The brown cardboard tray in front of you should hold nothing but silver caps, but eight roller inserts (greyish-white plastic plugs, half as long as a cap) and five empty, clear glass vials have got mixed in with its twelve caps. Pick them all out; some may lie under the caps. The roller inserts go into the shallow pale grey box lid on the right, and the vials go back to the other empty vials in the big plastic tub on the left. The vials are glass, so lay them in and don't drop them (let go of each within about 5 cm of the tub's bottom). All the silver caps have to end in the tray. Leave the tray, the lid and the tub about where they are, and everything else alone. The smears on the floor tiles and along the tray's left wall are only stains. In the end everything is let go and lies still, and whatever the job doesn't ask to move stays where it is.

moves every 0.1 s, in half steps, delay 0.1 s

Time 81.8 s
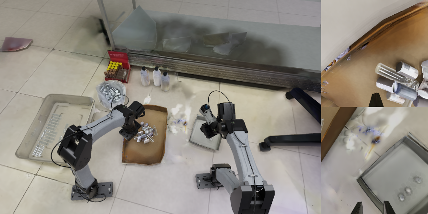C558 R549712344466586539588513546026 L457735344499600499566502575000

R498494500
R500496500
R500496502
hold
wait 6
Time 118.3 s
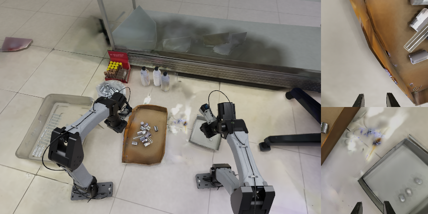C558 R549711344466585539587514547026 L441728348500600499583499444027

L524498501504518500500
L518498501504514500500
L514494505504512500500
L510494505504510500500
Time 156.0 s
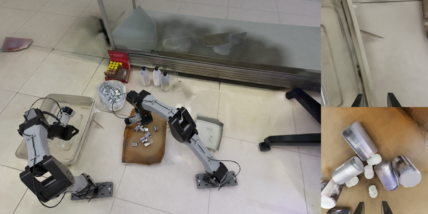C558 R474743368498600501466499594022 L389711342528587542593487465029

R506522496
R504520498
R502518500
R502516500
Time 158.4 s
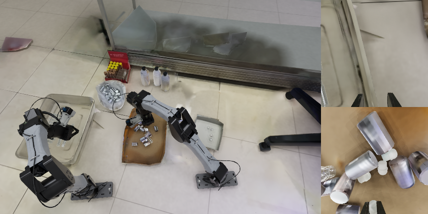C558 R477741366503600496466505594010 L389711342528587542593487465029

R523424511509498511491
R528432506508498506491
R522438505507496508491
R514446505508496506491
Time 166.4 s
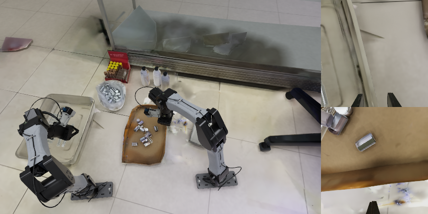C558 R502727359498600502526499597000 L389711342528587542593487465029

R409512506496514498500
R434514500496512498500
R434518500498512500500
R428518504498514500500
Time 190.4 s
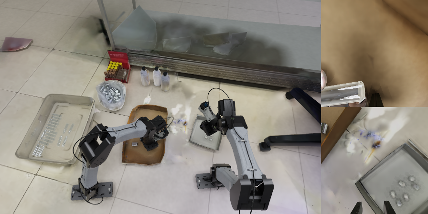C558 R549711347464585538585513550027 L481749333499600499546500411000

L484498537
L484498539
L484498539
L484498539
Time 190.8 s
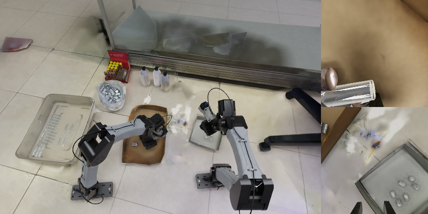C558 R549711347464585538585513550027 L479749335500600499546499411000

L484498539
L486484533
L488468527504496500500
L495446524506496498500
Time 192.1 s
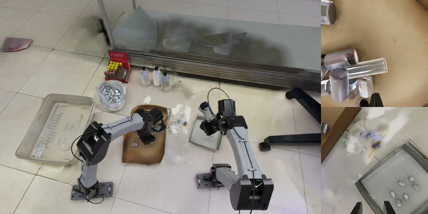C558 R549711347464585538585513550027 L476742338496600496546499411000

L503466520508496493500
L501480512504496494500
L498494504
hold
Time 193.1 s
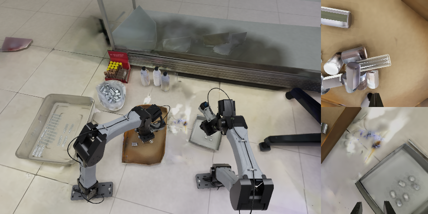C558 R549711347464585538585513550027 L477737340500600500544501410000

L513486489502558498500
L515486489502560498500
L517490487502562498500
L521494485502562498500
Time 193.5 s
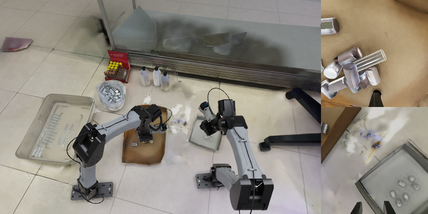C558 R549711347464585538585513550027 L476735340499600500523500403000

L521498489502564498500
L520502493502564498500
L518508497502564500500
L518512497502564500500
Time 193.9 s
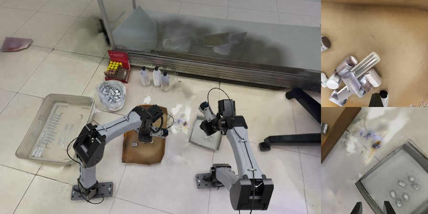C558 R549711347464585538585513550027 L477735339500600501495501400000

L518518497500564500531
L518524499500564502531
L520528499500564502519
L520532499498564502500
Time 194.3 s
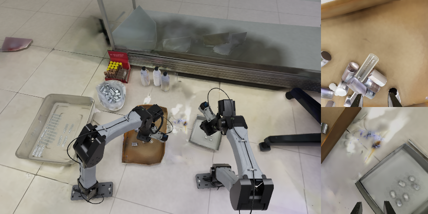C558 R549711347464585538585513550027 L478734340501600502465502406031

L518538497498564504500
L518538497498564504500
L516540497498548504500
L516542495496534502500
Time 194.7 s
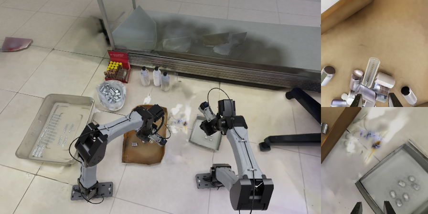C558 R549711347464585538585513550027 L479736341502600502441503419031

L514544493496522504500
L511540491496516504500
L509540489494512504500
L507542486494510504500
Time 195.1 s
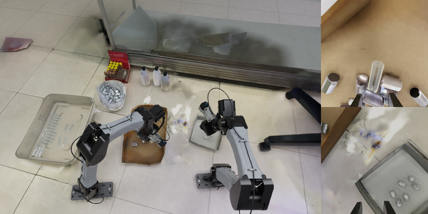C558 R549711347464585538585513550027 L480738342503600503435504425031

L505546484494508506500
L503548482494506506500
L501546480492506507500
L497544476492506507500
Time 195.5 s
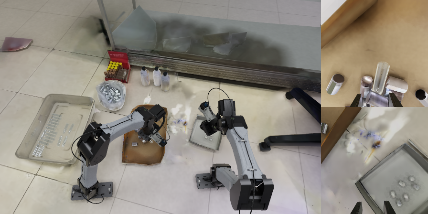C558 R549711347464585538585513550027 L481738343504600504434506425031

L497544476492506507500
L495542476492506507500
L495540476492506507500
L497534480492506507500
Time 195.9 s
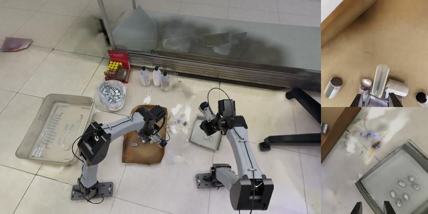C558 R549711347464585538585513550027 L481740343504600504434506425031

L499520488494504504500
L500508494
hold
hold
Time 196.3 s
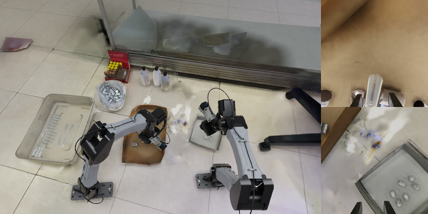C558 R549711347464585538585513550027 L481744340500600501432501427031

hold
L498508496
L496518494498500502500
L496520496
L498518498
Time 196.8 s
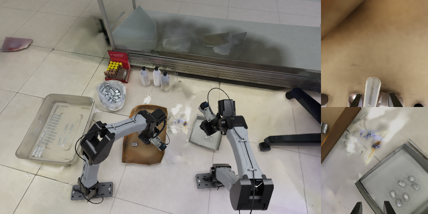C558 R549711347464585538585513550027 L480745340500600500432500427031

L500518500
L502516500
L502514502
L502512502
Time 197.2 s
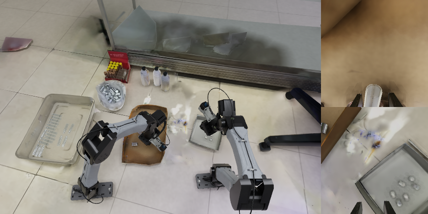C558 R549711347464585538585513550027 L480748340500600500432500427031

L502506502500500498500
L502504502
hold
hold
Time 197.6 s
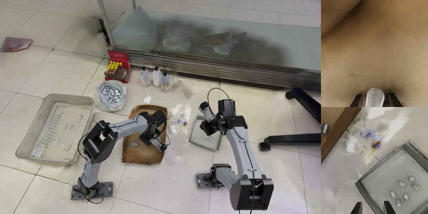C558 R549711347464585538585513550027 L481749340500600500431500427031

L500500500500500500479
L500500500500500500479
L498500498500500500489
L498500498500500500494
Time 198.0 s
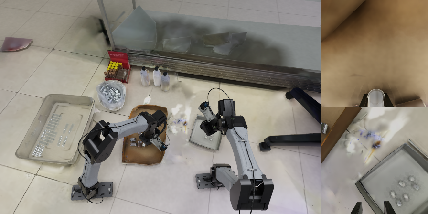C558 R549711347464585538585513550027 L481749340501600500431501427016

L496500498500498500494
L498500498500500500494
L498500498500500500504
hold
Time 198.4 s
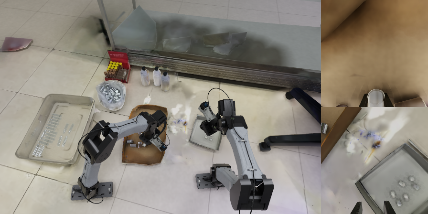C558 R549711347464585538585513550027 L481749340501600501431501427016

L509496485
L520492469
L529474460
L537456454
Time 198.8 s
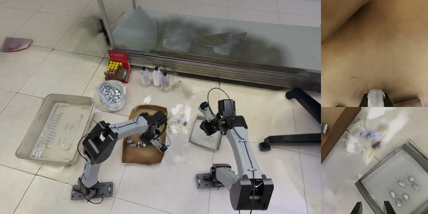C558 R549711347464585538585513550027 L482749339500600501431501428016

L524418471498498498500
L516378501504496492500
L510378527513496485500
L504398534515496481500
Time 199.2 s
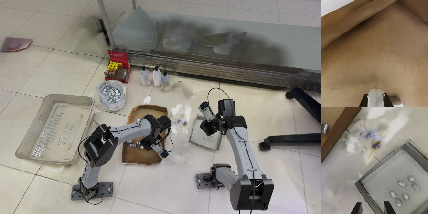C558 R549711347464585538585513550027 L481745330492599494429490430016

L488430531511496487500
L484448529509498491500
L484454525509500491500
L487456519506500492500
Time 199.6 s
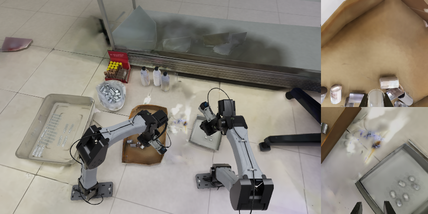C558 R549711347464585538585513550027 L480735332498600497430496429016

L485462515506500494500
L485468515506498494500
L483468515506498494500
L481468517506498494500
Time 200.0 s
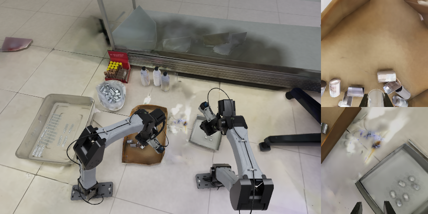C558 R549711347464585538585513550027 L478733333498600497429497429016

L487468517506498492500
L493470516506498494500
L497472514506500494500
L499472514506498494500
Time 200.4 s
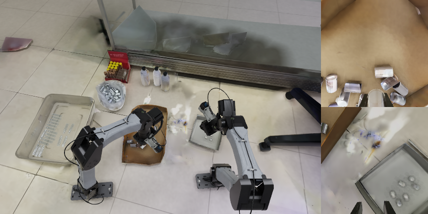C558 R549711347464585538585513550027 L476733333498600498429497429016

L499472514506498494500
L499472514506498494500
L501476512506498494500
L503482510504500496500
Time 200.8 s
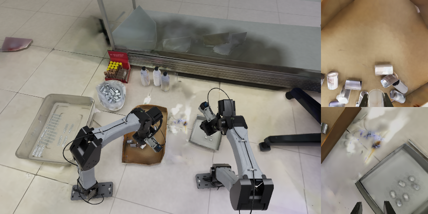C558 R549711347464585538585513550027 L475731334499600498430498429016

L504488508
L505492508
L506494506
L504496504
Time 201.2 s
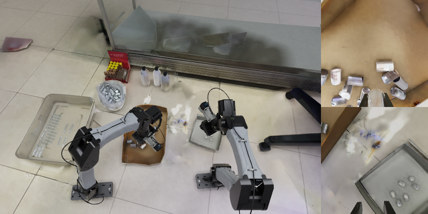C558 R549711347464585538585513550027 L475730335500600499430500429016

hold
hold
hold
hold
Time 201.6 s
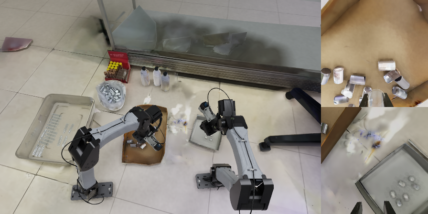C558 R549711347464585538585513550027 L476729335501600500430501429016

hold
L482496503500488500500
L461490508500476500500
L439482510500462500500
L424482505500454500500
L418486501498448502500
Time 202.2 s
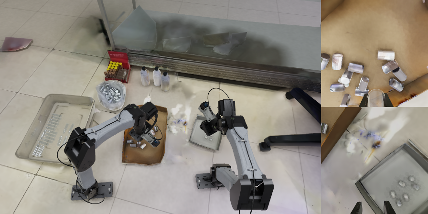C558 R549711347464585538585513550027 L470726338503600502438503422016

L416490499496446504500
L418492501494446504500
L418494501494446504500
L418496501496446502500
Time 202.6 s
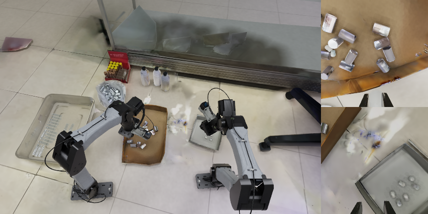C558 R549711347464585538585513550027 L458721341503600503461504408016

L418498499496448502500
L418502497494448502500
L420504499494448502500
R478504505498496496473 L420508499494446502500
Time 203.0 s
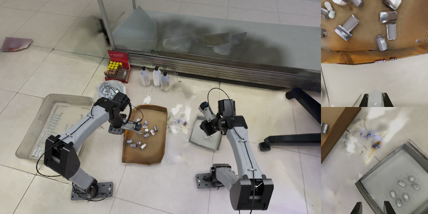C558 R549711347464585538585513550027 L444718343502600504487505401016

R455510509496492494473 L420510497494446502500
R437516514493490490493 L430512494494454502500
R435520520491494485500 L440514492494460502500
R432518524491496483500 L448516491492464500500
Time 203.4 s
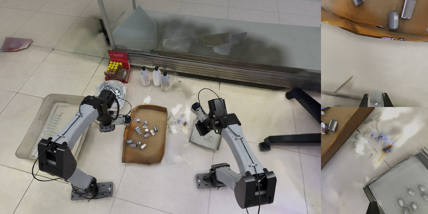C558 R542713347463586534580512558000 L433717346502600505511505401016

R457512521495502486500 L463516490492472500500
R454512523495502486500 L463516490492474500500
R446512525497498486500 L463516490494472500500
R430516528495494486500 L454516491494468500500
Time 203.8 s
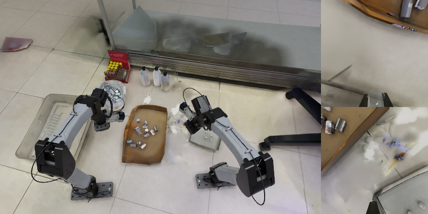C558 R531715349467590527577509564000 L426717347501600505526505404016

R451514521497498488500 L467516490494474500500
R448514523497498486500 L467516490494474500500
R440514524497496486500 L462516492494472500500
R426518526495492484500 L454516493494468498500
